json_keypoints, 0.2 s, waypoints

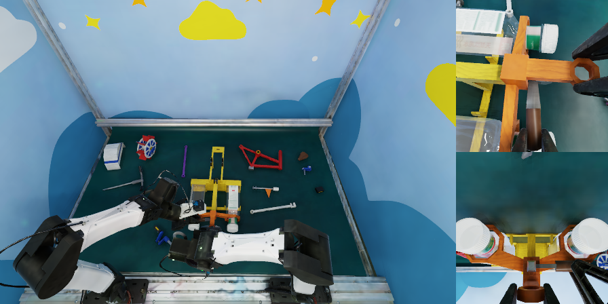R 177 -8 94, 70 -3 -71, 5 100 1, 23. L 218 48 72, 4 -69 -72, -100 -5 -1, 12. Camera -99 -61 871, 63 -1 -78, -1 -100 0
{"right": {"points": [92.3, -4.3, 179.0, 175.7, -29.4, 93.7, 177.8, 13.5, 94.0]}, "left": {"points": [213.4, 131.6, 158.3, 202.2, 47.6, 71.8, 234.7, 49.2, 72.1]}}

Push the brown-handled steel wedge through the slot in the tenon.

{"right": {"points": [91.8, -3.6, 179.3, 175.1, -24.0, 94.0, 177.1, 7.5, 94.2]}, "left": {"points": [214.5, 123.4, 159.1, 209.3, 40.4, 72.0, 229.3, 41.6, 72.0]}}
